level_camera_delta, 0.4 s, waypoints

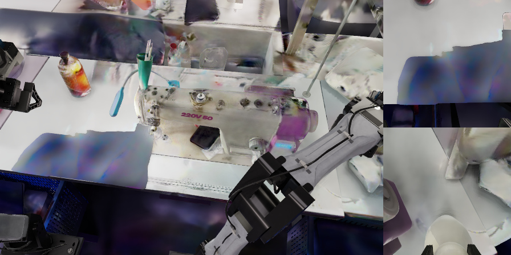R 401 587 379, 30 84 45, 82 1 -57, 30. L -420 499 436, 6 88 47, 99 1 -16, 92. Camera 809, 0 82 58, 100 0 0

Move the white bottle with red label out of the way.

R379496461506483497483 L500500500
